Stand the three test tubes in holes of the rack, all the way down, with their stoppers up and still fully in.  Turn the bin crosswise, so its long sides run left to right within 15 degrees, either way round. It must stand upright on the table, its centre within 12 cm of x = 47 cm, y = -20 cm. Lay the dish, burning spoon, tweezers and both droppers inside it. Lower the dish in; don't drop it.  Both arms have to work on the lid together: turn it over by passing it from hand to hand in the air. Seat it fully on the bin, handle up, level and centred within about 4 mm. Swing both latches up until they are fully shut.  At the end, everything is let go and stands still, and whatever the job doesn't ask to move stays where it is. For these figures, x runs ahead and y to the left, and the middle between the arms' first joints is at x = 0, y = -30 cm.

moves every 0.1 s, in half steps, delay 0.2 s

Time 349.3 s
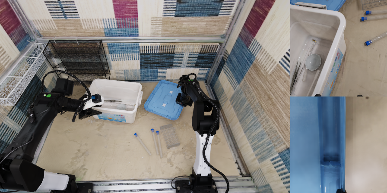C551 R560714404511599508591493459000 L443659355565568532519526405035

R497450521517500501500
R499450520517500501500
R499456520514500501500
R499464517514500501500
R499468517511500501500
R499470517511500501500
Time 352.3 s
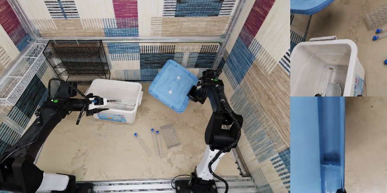C551 R559685400474590536583540460000 L453657361581547536507552415035

R352396504542486564500 L556446488571544478500
R354392494541484565500 L555446481574544478500
R358390478537478566500 L550448469574544478500
R361386465535474565500 L548452461574544481500
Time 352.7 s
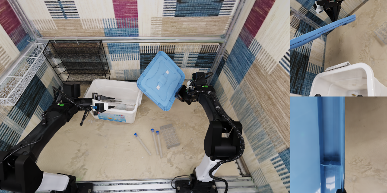C551 R537676398452575545571563469000 L461653362591528529499575434035

R367386451531470563500 L541454453574542481500
R373386436530466562500 L538458446574542481500
R381388421526462560500 L531466441569540482500
R390390410524458558500 L527470442566536485500
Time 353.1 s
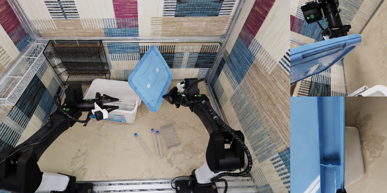C551 R520668392434559546556580478000 L466650358598513517496590457035

R402396397522456555500 L522474452555530487500
R411400386520454554500 L517478461545524490500
R422408374518450551500 L512486474532514494500
R431412369516448549500 L510494484520508496500
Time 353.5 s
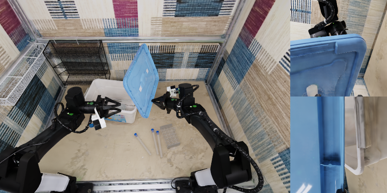C551 R502658375413536534534593488000 L470646350600501499499599489035

R445420367517448544500 L509500492510504496500
R457426368516448539500 L507500496
R468434384516456534500 L507502502
R477442401517462528500 L508504503
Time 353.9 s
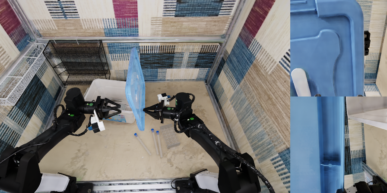C551 R491651355403518514517598492000 L471645348600499494501600501035

R482452425517470522500 L507506505494498502500
R490458443516476518500 L507508505493498501500
R493466461516484515500 L507508505493496501500
R498472473515488514500 L508506506493496501500
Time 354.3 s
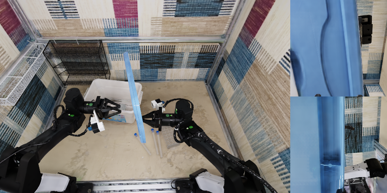C551 R487646341400507497507600494000 L471644347600499493502600503035

R497476481515492511500 L508506506493496501500
R498478486515494508500 L508506506493496501500
R498478489515496508500 L508506506493496501500
R499480490515496508500 L508506506493496501500
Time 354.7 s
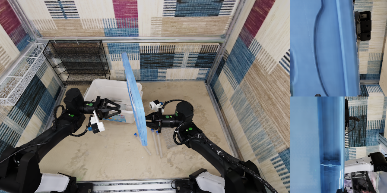C551 R487644338400503493504600494000 L471644347600499492502600503035

R499480490515496508500 L508506506493496501500
R499482490514496507500 L507506508493496501500
R498482491514496507500 L504506507494496502500
R499484493514496507500 L501506507496496501500
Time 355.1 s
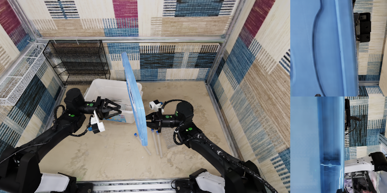C551 R487644337400503493503600494000 L471644347600499492502600503035

R499484493514496507500 L501504507
R498484491515496505500 L501504507
R499484493515498505500 L501504507
R499484493515498505500 L501502507
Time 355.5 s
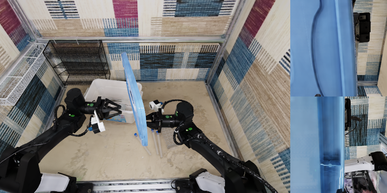C551 R487644337400503492503600494000 L472645347600499492501600501035

R499484493515498505500 L501502507
R499484493514498507500 L501502507
R499484493514498507500 L501502507
R499484493514498507500 L501502507
R500486494512498505500 L502502506
R500488494512498505500 L501502504
R499488496511498504500 L500502503
R499488496511498504500
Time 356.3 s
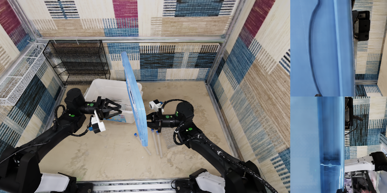C551 R487643337400502492503600496000 L472645347600499493501600501035

R499488496511498504500
R499488496511498504500
R499488496511498504500
R499488496510498505500
R499490496510498505500
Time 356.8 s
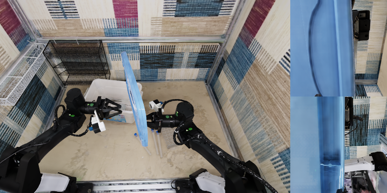C551 R487643337400502492503600496000 L472645347600499493501600501035

R500492497508498503500
R502496499
hold
hold
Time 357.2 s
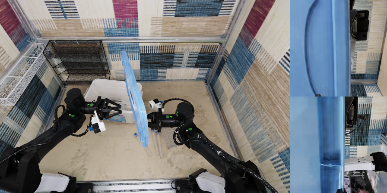C551 R487642336400501491501600500000 L472645347600499493501600501035

hold
hold
hold
hold
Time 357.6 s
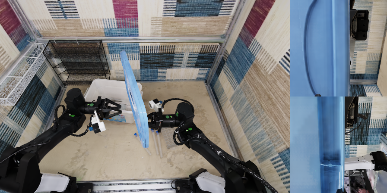C551 R487642336400501491501600500000 L472645347600499493501600501035

hold
hold
hold
hold
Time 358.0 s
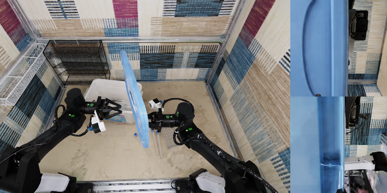C551 R487641336400501491501600501000 L472645347600499493501600501035

L507500499
L513502499497500500500
L513502499
L516500497
L517500498499502498500
L516498497
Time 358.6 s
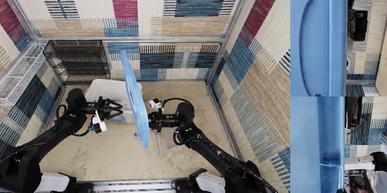C551 R487641336400501491501600501000 L473645348600499493501600499035

L517498498500500497500
L519494497500500497500
L517494496
L519498497
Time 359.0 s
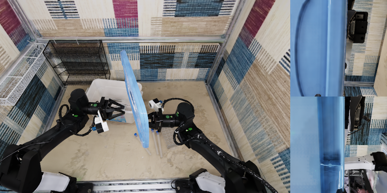C551 R487641336400501491501600501000 L475646347600499493501600497035

L517498498
L517496498
L517496498
L518494500
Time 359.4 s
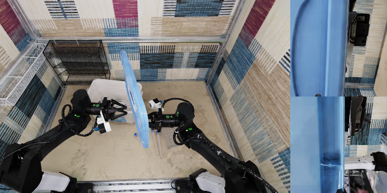C551 R487641336400501491501600501000 L478646347600499492501600495035

L518492500
L518490500505500496500
L518486500507500496500
L518486500507500496500
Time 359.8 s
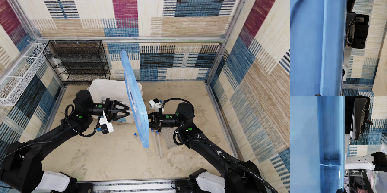C551 R487641336400501491501600501000 L480647347600499492501600494035

L518484500507500496500
L518482500507498496500
L518480500509498495500
L520478499510500496500
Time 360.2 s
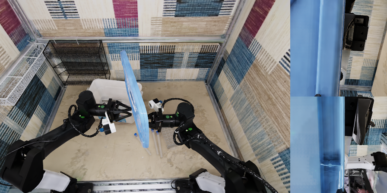C551 R487641336400501491501600501000 L483648346600499492500600493035

L500500500500500500500
L500500500
R497500497
R497500497
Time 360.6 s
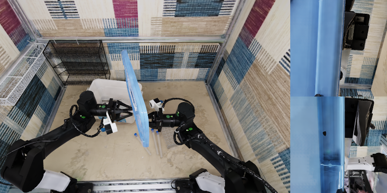C551 R487641336400501492501600501000 L484648347600499494501600493035

R497500497 L502500499500500500464
R497500497 L502500499500500500464
L502498499502500499486
hold
hold
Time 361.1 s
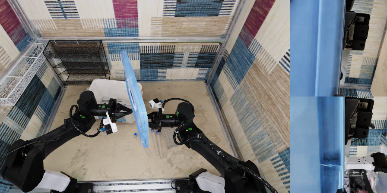C551 R487642336400501491501600501000 L483649347600499494500600492000

hold
hold
hold
hold
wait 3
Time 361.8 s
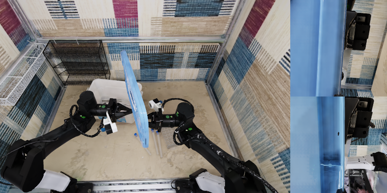C551 R487642336400501491501600501000 L484648347600499494501600493000

hold
L490500501
L480500501
L472498501501500502514
L466494501503500500507
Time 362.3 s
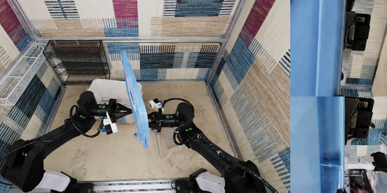C551 R487642336400501491501600501000 L484649347600499494501600493000

L469486495507502499516
L475482487510504499511
L481476485513504499524
L481476485516504500516
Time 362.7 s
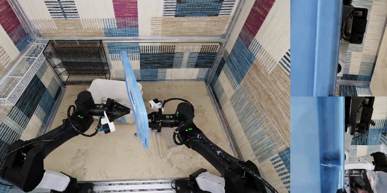C551 R487642336400501491501600501000 L480649348600499496501600492015

L482478489516504500518
L484478490514504498510
L486478491510504499505
L489478491510502499500
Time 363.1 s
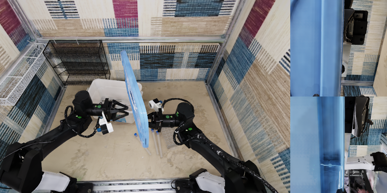C551 R487642336400501491501600501000 L479648347600499495501600497041

L489478491510502499500
L491478492510502499500
L490480495507502499500
L490480495507502499500
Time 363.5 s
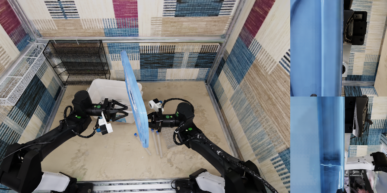C551 R487642336400501491501600501000 L479648347600499494501600498044

L490480495507502499500
L490480495507502499500
L490480495507502499500
L490480495507502499500
L490480495507502499500
L493480495507502499500
L495480494506502498500
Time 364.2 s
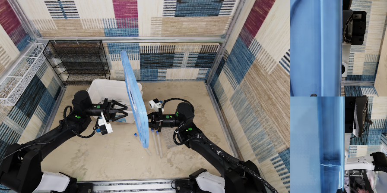C551 R487642336400501491501600501000 L478648347600499494500600498044

L495480497506502498500
L495480497506502498500
L495480497506502498500
L495480497
L495480497
L495480497
L495480497
L496480495
L497482497
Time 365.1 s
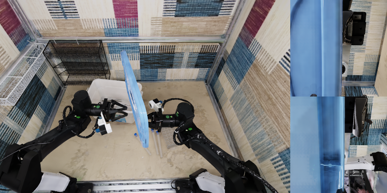C551 R487642336400501491501600501000 L478648347600499494501600499044

L499490498
hold
hold
hold
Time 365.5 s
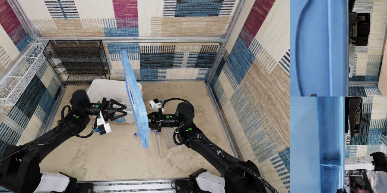C551 R487642336400501491501600501000 L477645346600499493501600501044

L507498502
L511498501
L517498501
L521502503
L523504502
L522506504
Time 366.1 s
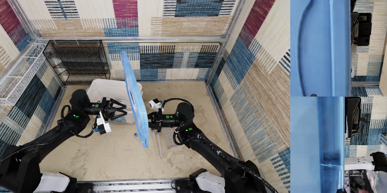C551 R487642336400501491501600501000 L478645346600498493502600502044

L524508509
L522508510
L525510510497496503500
L525512510496496501500
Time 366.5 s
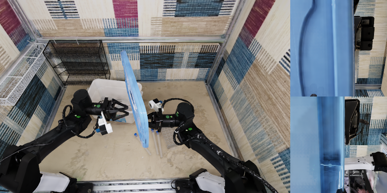C551 R487642336400501491501600501000 L480644345600498492502600503044

L523514512494496502500
L523518512494496502500
L526516512495496504500
L525514510497496503500
